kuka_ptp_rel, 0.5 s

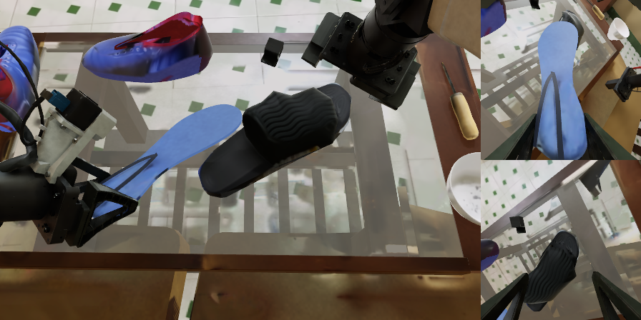R joints 12 101 81 -51 2 40, 395 -155 118, 33 3 -94, -45 -88 -18, 92. L joints 8 62 43 -57 40 39, 209 152 125, 27 -60 -75, -63 -70 33, 65. Camera 68 -12 539, 41 2 -91, 2 -100 -1

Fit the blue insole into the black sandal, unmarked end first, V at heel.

R: PTP_REL {A1 -0.85, A2 13.53, A3 16.78, A4 -14.61, A5 -1.42, A6 11.72}
R: GRIP(92.2)
L: PTP_REL {A1 9.35, A2 -3.73, A3 -8.45, A4 1.34, A5 1.43, A6 22.16}
L: GRIP(24.4)
